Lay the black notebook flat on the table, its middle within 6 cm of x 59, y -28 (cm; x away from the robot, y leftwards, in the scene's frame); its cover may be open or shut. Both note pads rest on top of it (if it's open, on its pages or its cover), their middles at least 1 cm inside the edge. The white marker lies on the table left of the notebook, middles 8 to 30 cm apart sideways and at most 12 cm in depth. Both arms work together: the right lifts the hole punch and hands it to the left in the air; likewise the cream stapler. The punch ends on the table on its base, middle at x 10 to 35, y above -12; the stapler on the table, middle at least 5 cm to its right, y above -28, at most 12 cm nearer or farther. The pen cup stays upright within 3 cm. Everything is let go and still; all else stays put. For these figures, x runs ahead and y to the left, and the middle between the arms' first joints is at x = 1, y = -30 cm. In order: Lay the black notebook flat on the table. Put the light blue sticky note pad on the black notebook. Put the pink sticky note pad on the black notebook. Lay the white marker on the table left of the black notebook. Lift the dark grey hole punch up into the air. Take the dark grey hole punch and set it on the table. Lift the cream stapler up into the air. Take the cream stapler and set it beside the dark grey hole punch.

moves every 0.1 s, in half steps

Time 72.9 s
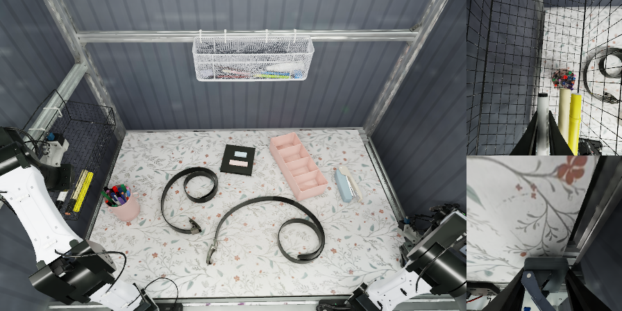C551 R643722316501599483600500508056 L385651354489588546599508509015

R496440502 L509390512538500506490
R483424499 L507380518548500507490
R476408502 L505378524551500506490
R469400504 L507402520542502507490
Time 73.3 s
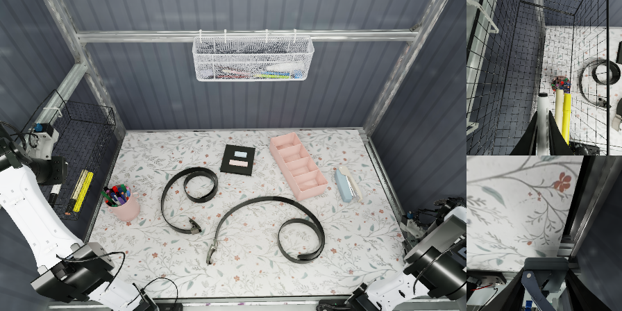C551 R642714318501599484600500508056 L385640355488582556599507511015

R463402499 L508426516531502509490
R469434488 L507448513522502507490
R476462482 L504450511521502509490
R485478481 L504450511521502509490
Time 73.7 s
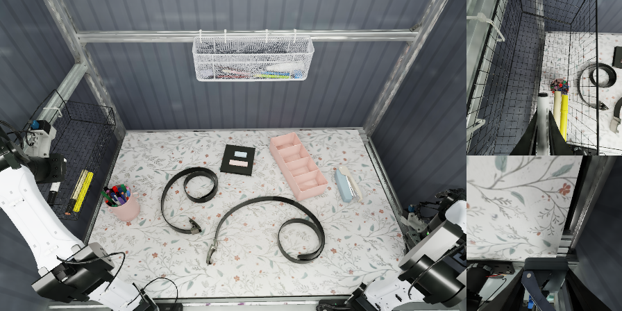C551 R639706318501599484600500508056 L385638355489581558599506511015

R491480485 L501450511523502510490
R493482487 L503450512523502510490
R494482488 L503450512523502510490
R494482488 L503450512523504510490
R493482490 L503450512523504510490
R493482490 L503450512523504510490
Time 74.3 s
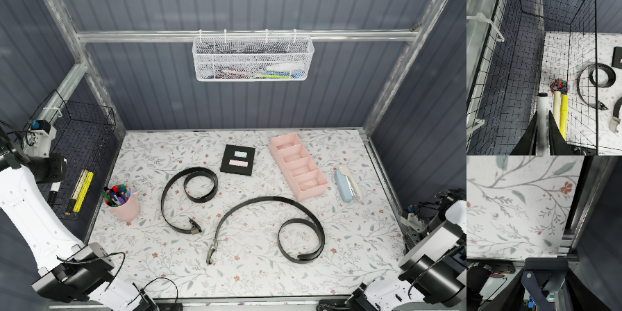C551 R639706318501599484600501508056 L385638355489581558599505511015

R493482490 L501450511523502510490
R494482488 L501450511523502510490
R494482488 L501452508520502510490
R496482489 L500454507520502510490
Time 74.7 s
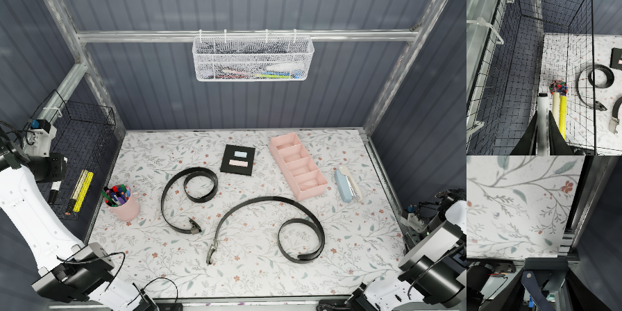C551 R638706318500599483600501508056 L386638356490580559599505511015

R496484492 L500454507519500512490
R496484492 L500454507519500512490
R499484492 L498454506519500512490
R499484492 L499454504519500512490
R499484492 L499454504519500512490
R498484493 L499454504517500511490
R498484493 L498456506517500511490
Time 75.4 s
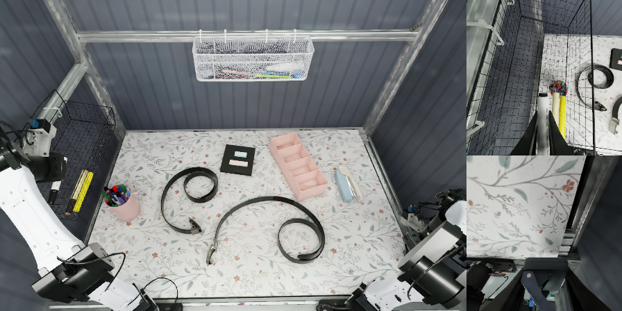C551 R638705318500599483600501508056 L386638356490580560599505510015

R498486493 L498456506517500511490
R500490493 L498456506517500511490
R501492496 L498456506517500511490
R501492496 L498456506517500511490
R501492496 L499458504517500511490
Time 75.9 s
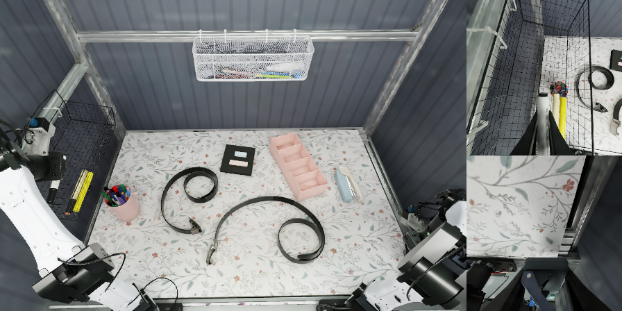C551 R638705317500599483600501508056 L386636356489579561599505510015

R501492496 L500466503514500508490
R502492494 L500478503509500505490
R501492496 L498492503
R501492496 L495496504
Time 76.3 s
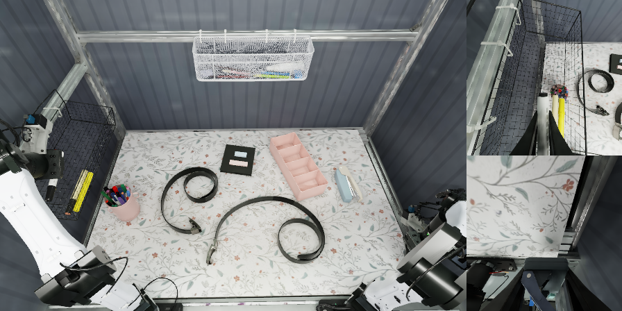C551 R638705317501599484600500508056 L386632356487575565599508511015

R501494496 L495498504
R502494497 L495498504
R502496497 L495498504
R502496497 L496498502
R502496497 L496498502
R502496497 L495498504
R502496497 L495498504
R502496497 L495498504
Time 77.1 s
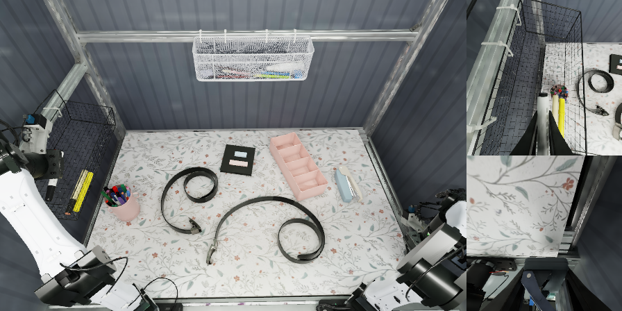C551 R638704317501599483600500508056 L386632356487575565599508511015

L496498502
L496498502
L498498503
L498498503
L498500503
R478494516500504503490 L516482512507508500490
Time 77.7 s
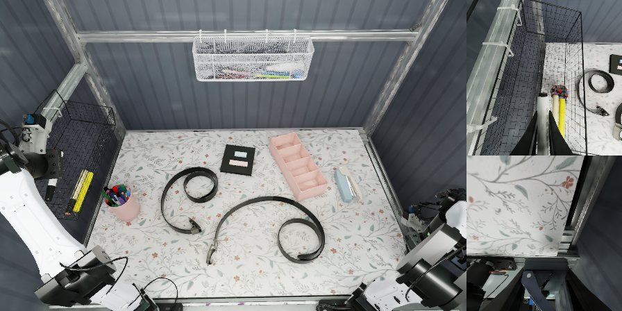C551 R638704317502598483600500508056 L386632356487574566599508511015

R455488529500508503490 L534464521514516498490
R419480549501514506490 L566450538519524495490
R396472564502520507490 L592450551520530490490
R382468568504528508490 L622478568514526485490
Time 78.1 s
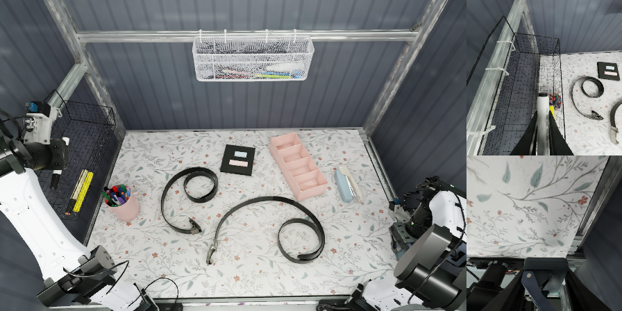C551 R626701324502598482600500507056 L396623361494566575600508501015

R375470568503534510490 L631498576507516485490
R373472564501538511490 L631520583501506486490
R371472562499538512490 L615526583502494491490
R368476560499540514490 L586554591501490496490
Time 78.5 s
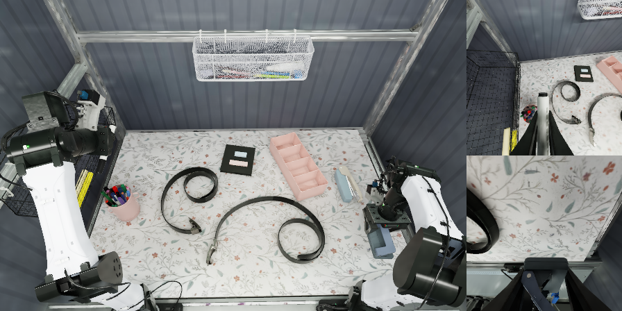C551 R607695336499599486600501499056 L421626373509566575599500488015

R366482559496542515490 L563576602500490497490
R365490555495544519490 L537596609500492500490
R364492552495544519490 L527606616502496504490
R365496548497544520490 L525618622501500506490
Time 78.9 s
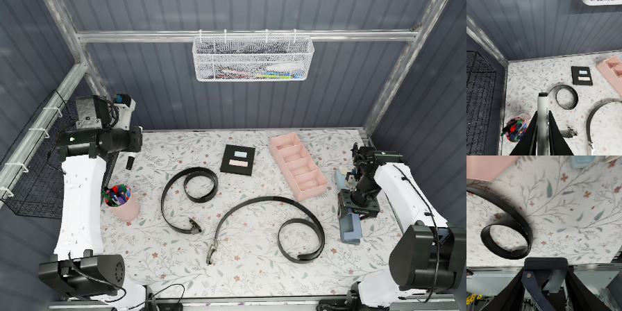C551 R587692345492599488599506486056 L430641387511568572599498487015

R363498544497544520490 L528626625501504506490
R363502541499546522490 L532626623501508506490
R361504547502546524490 L534624620504510505490
R359506548505546524490 L533626614502510507490
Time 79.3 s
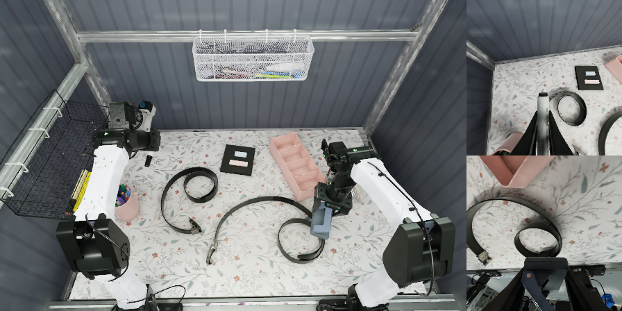C551 R568691349484598490595512470056 L435662404514571569598497483015

R355508550506544525490 L535632608500510507490
R351508552508544526490 L532632596497510508490
R350508554509544527490 L527630584493510510490
R350506557509544527490 L520624573490510510490
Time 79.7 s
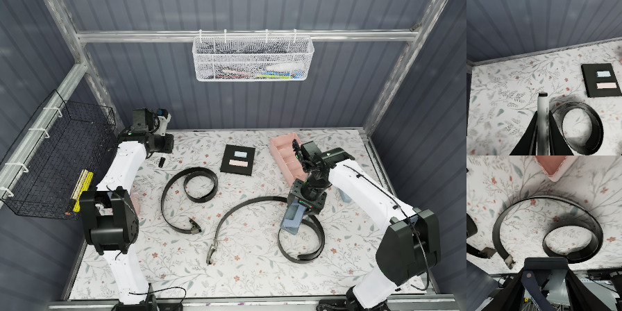C551 R548692352477597496587519455056 L440683417517575564598496479015

R349504558510544530490 L516616568490510510490
R364502559509538527490 L512612563491510511490
R378500557508534526490 L512618557487510513490
R400498557506524522490 L512618550486510512490
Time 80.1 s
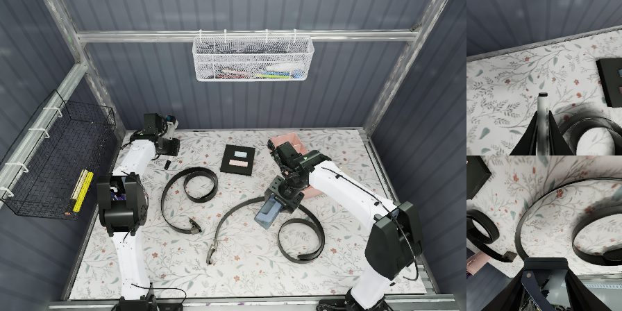C551 R531693357471596503578526443056 L440701426517579559597497476015

R416498554507518518490 L511618544483510512490
R428498551506510515490 L510598526484508511490
R433500547505506514490 L509580512486506512490
R448500538506504512490 L509566502487506510490
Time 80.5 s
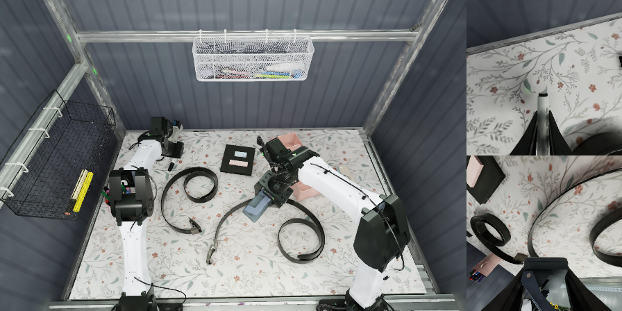C551 R524693361469595505574528439056 L441712432517582555596497474015

R461502528504502511490 L509558502490506510490
R470502520504500511490 L509560502488504509490
R471502518504500511490 L507566498488504509490
R471502518504500511490 L506558495488504509490
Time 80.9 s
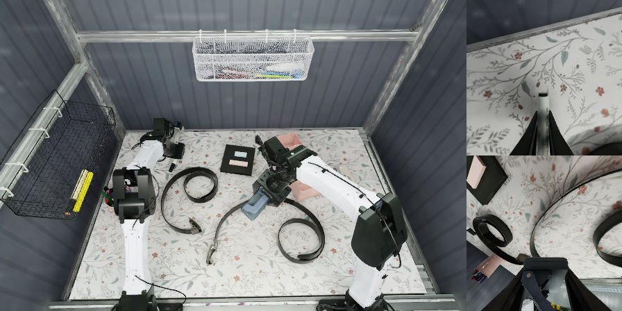C551 R523693362468595505573528438056 L441717433517583553596498473015

R471502518504500511490 L507548490490504507490
R471502518504500511490 L508536493491504508490
R471502518505498509490 L508530493494504508490
R472502516505498509490 L508530493494504508490
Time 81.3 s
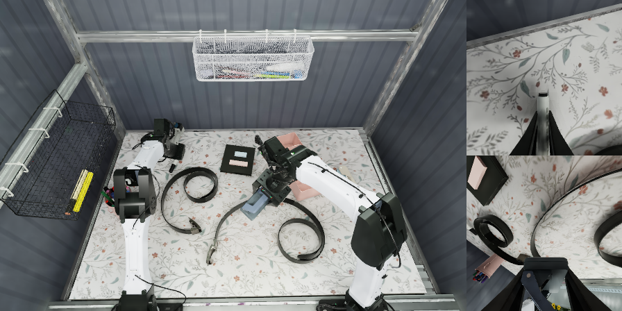C551 R523693363468595506573529438056 L441718434517584552596498473015

R473502515504498508490 L509534492492504507490
R473500515504498508490 L509534492492504507490
R475500516504498508490 L507534490492504507490
R475500516504498508490 L509534492492504507490
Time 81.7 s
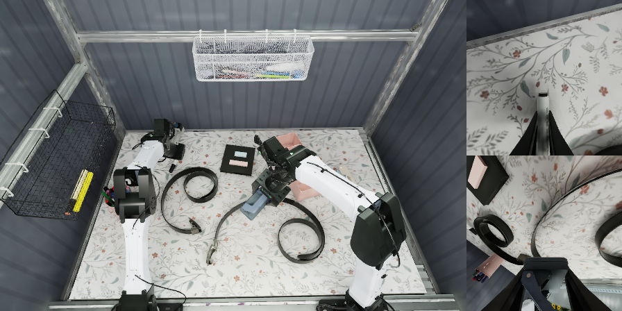C551 R522693363468594506573529438056 L441718434517584552596498473015

R476500515504498508490 L509534492492504507490
R477500513504498508490 L509534492492504507490
R477500513504498508490 L509534492492504507490
R477500513504498508490 L509534492492504507490
R477500513504498508490 L506532492492502507490
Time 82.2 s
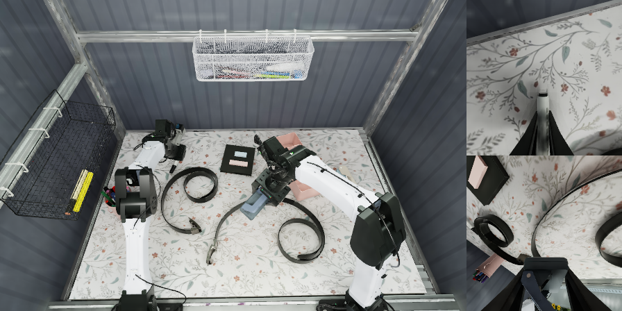C551 R522693363468594506573529438056 L442720433516585551596499472015

R477500513504498508490 L503522492494502505490
R479500511504500508490 L498508496
R483500509502500507490 L498508496
R490498507 L497506498
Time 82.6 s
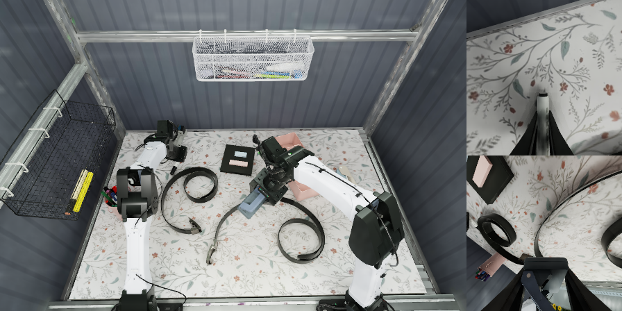C551 R520693364466594507573531439056 L442721433515585550596500471015

R494498505 L497506498
R495498504 L497506498
R496498502 L497506498
R496498502 L497506498
R496498502 L497506498
R496498502 L497506498
R496498502 L498506499
R496498502 L498506499
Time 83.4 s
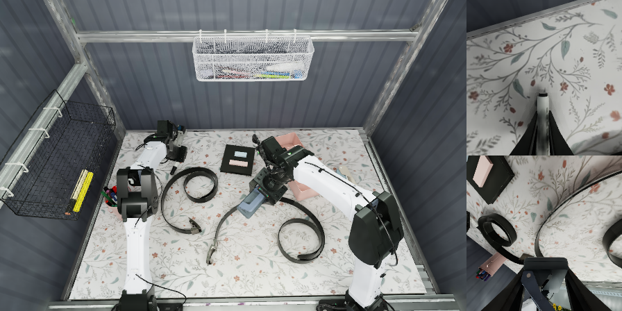C551 R520693364465593507573532439056 L442721433515586549596500471015

R496498502 L498506499
L498504499
L498504499
L498504499
L498504499
L500506497500500500530
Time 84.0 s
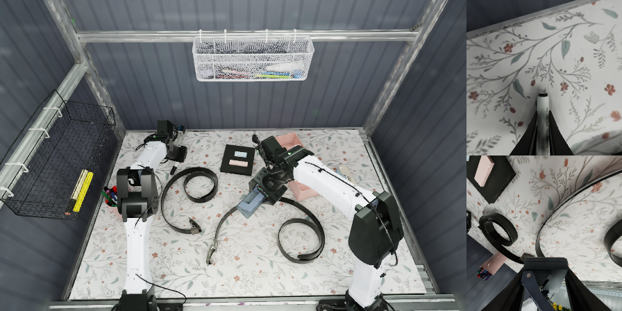C551 R519693365465593507572532439056 L442721433515586549596500471017

L500504497500500500530
L500504497500500500523
L500504497
L500504497
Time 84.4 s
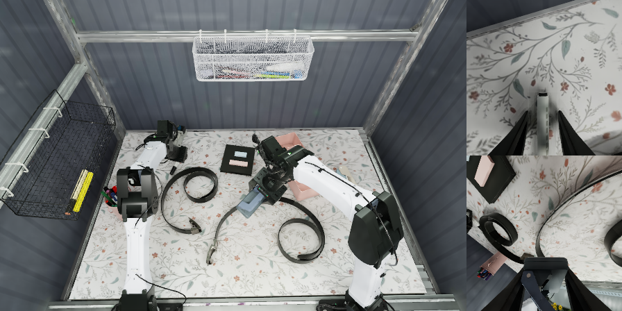C551 R519693365464593507572532439056 L442722433515586549596500471043

L500504497
L500504497
L500504497
hold
L499478492503500500506
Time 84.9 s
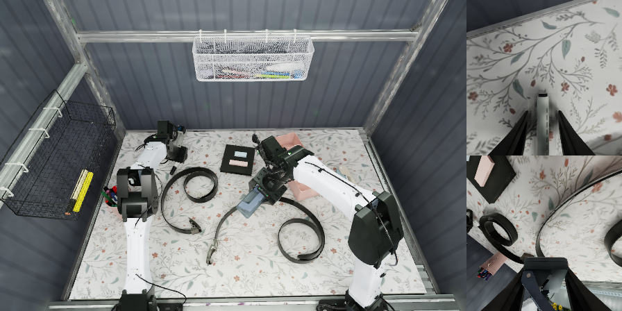C551 R519693365464593507572532439056 L442722433515585550596500471045

L495456484505500496506
L497428468508500496511
L500400454512500494508
L518372433520504493511
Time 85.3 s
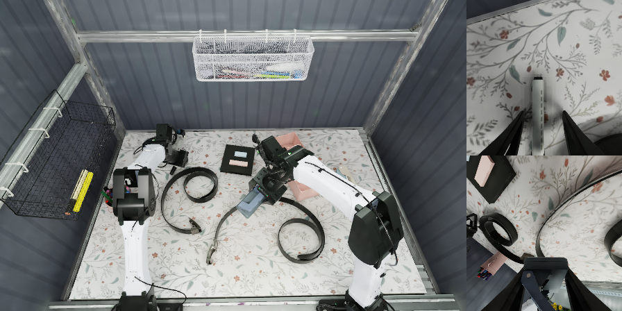C551 R519693365464593507572532439056 L442720425515587548596499471058

L531348423530506490507
L545342409534506488511
L556344404537508488507
L566358397534510488511
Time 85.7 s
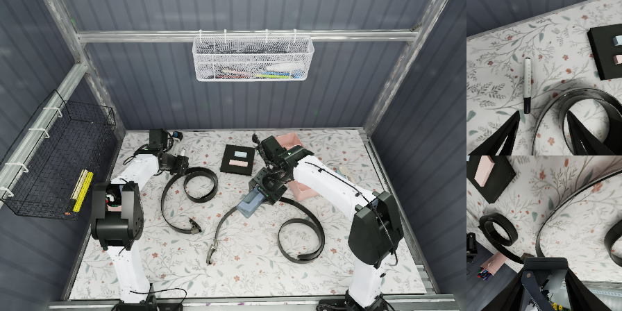C551 R519693365464593507572532439056 L446705409518582555595500469070

L567368393533510487508
L568380388531510489512
L569390384530510490508
L573406382529512495505
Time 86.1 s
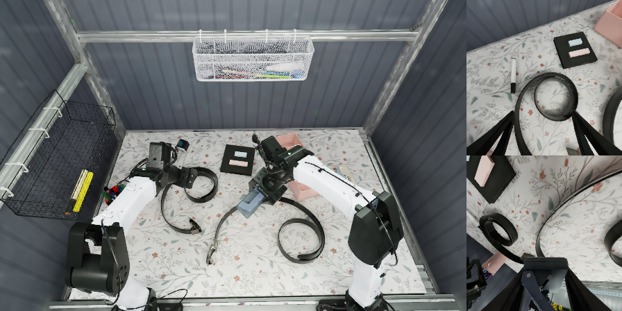C551 R519693365464593507572532439056 L458688386525573563592503460085

L571418381528514499500
L570436382529514505500
L569446384527514508500
L569458384527514511500
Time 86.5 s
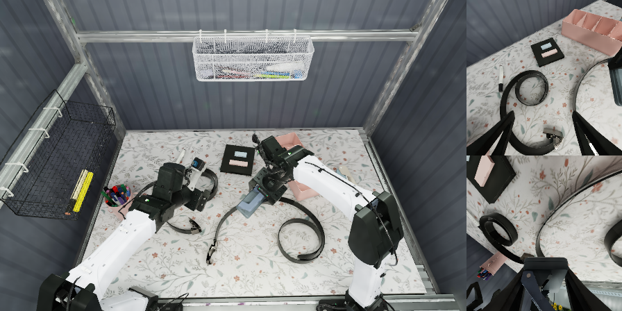C551 R519693365464593507572532439056 L473680365533566568584512448085

L566464384526512512500
L562472384525512514500
L556474384525508514500
L548484405523504513500
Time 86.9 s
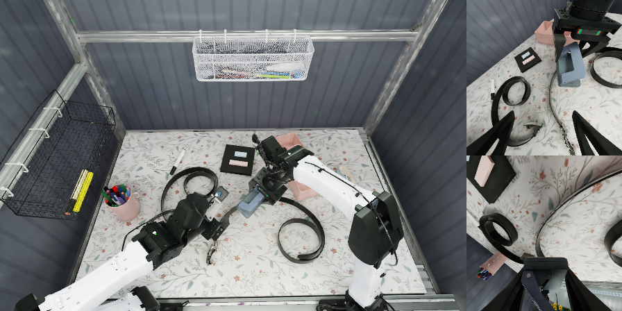C551 R519693365464593507572532439056 L489676344541559569572525436085

L542492426520498510500
L527502465515490507500
L522508491512488504500
L521514511508486499500
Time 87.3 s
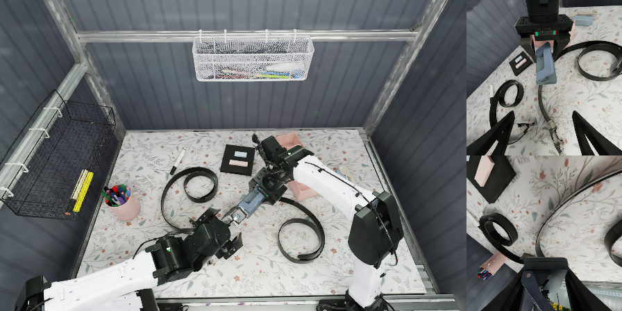C551 R519693365464593507572532439056 L497679335539559571567535435085

L527512521506488495500
L533506523507490490500
L535502524507492488500
L522490517507494488500
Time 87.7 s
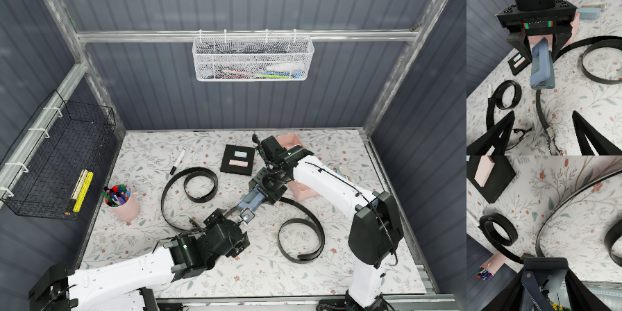C551 R519693365464593507572532439056 L501684338535559573568537437085

L511482511505494486500
L504478508505496486500
L501480506504496488500
L499482504505496491500
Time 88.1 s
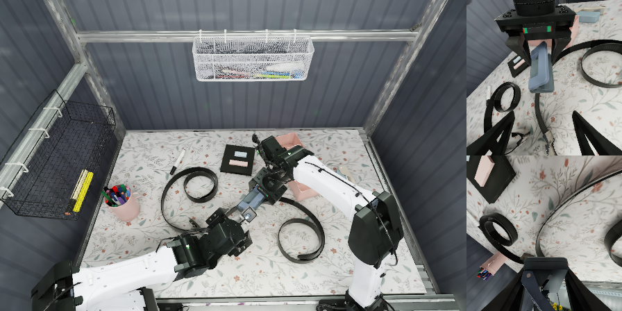C551 R519693365464593507572532439056 L503684339536558573569536437085

L500482503505496491500
L498482503505496491500
L498482503505496491500
L498484503503496492500
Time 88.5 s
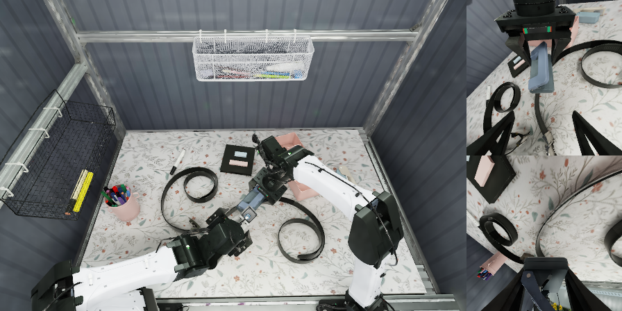C551 R519693365464593507572532439056 L503684339536557573569536437085

L498482503503496492500
L498482503503496492500
L498482503503496492500
L498482503503496492500
L498482503503496492500
L498482503503496492500
L498482503503496492500
L500486503502496494500
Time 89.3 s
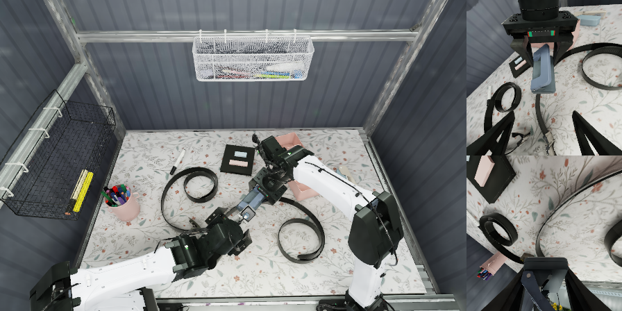C551 R519693365464593507572532439056 L502683339537556574570536439085

L500492503
L502496501
L502496501
L503496500
L511506516
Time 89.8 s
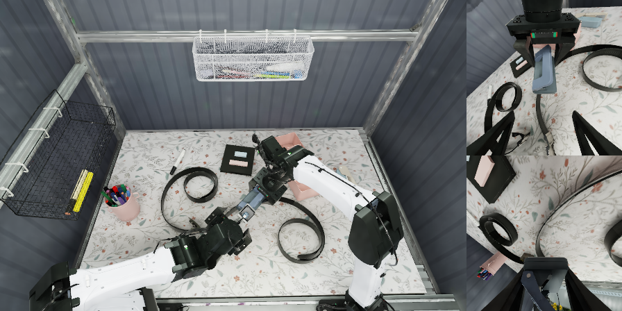C551 R519693365464593507572532439056 L502682339536555575571535439085

L520516530
L530528546
L534534554
L539528555500506497500
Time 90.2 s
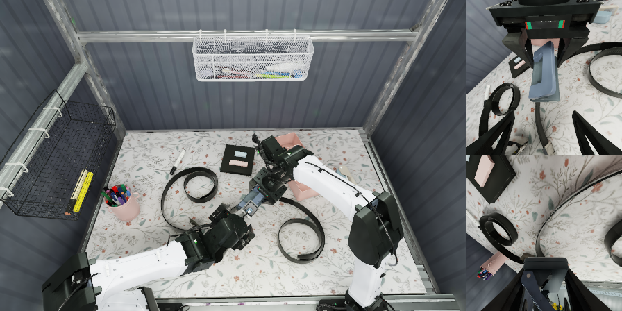C551 R519693365464593507572532439056 L504688346533557575572535441085

L543520553502508494500
L541508545503508492500
L539500538505508494500
L536494532505508494500
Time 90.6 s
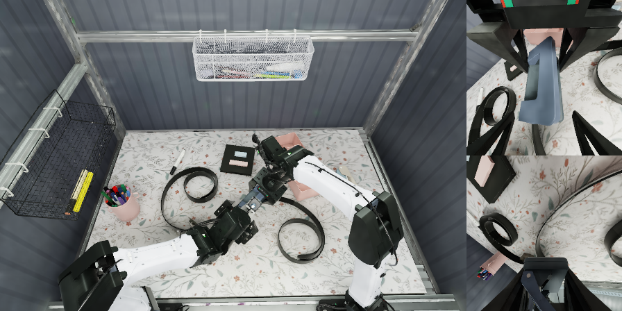C551 R519693365464593507572532439056 L508693351534557575572535440085

L532494530504508495500
L526494522502506497500
L521492516502506497500
L517490511502506497460
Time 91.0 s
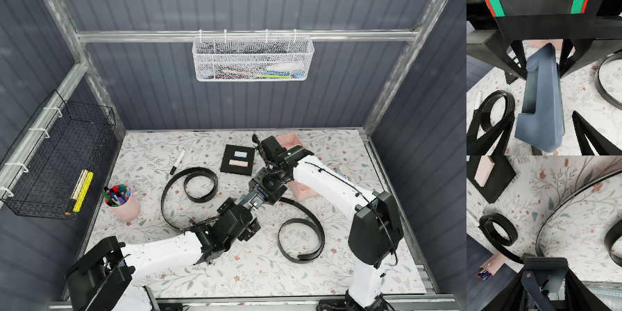C551 R519693365464593507572532439056 L510693353535556575572535440076

L515490509501506498460
L513492510501504498460
L514492508500504497460
L514494508500506497460
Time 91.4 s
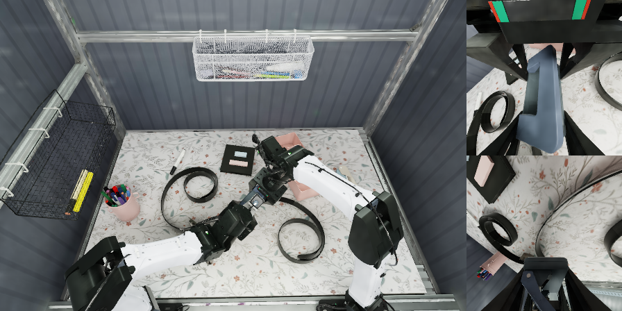C551 R519693365465593507572532439056 L510693354536555575572535440056

L514494508500506497460
L514494508
L514494508
L514494508
L512494507
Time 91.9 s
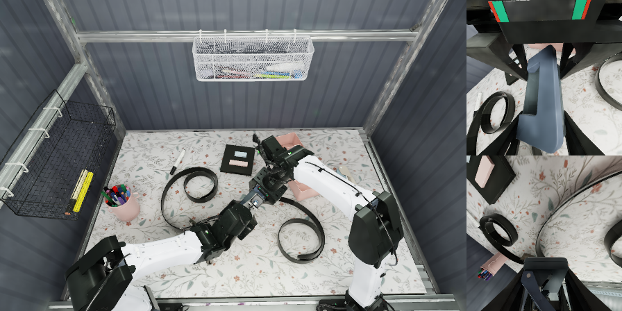C551 R520693365464593507572532438056 L510693354536555575572535440056

L511494506
R498500496 L509494505
R496500495 L508494503
R495500496 L508492503
R496500495 L508494503
R496500495 L508492503
R496500495 L509494502
R496500495 L509494502
R496500495 L508494503
R496500495 L508494503
R496500495 L509494502
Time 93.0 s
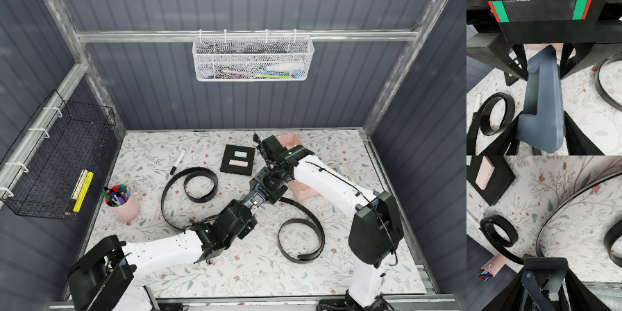C551 R520693365465593508571532438056 L510693354537555575571535439056

R496500495500498500538 L509494502
R496500495500498500538 L508492503
R498500496500498500531 L508492503
R512502504 L506482505
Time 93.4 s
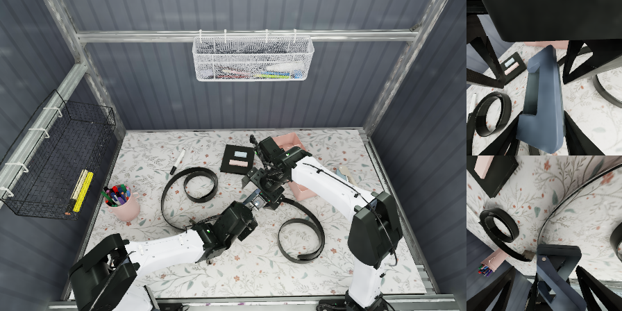C551 R517693363462592506573534440092 L511696354537558572570534437056

R521504509 L507474508506498495490
R522504507499504494500 L505472509506498495490
R523504510499504494500 L505472509506498495490
R524506508499504494500 L505472509508498493490
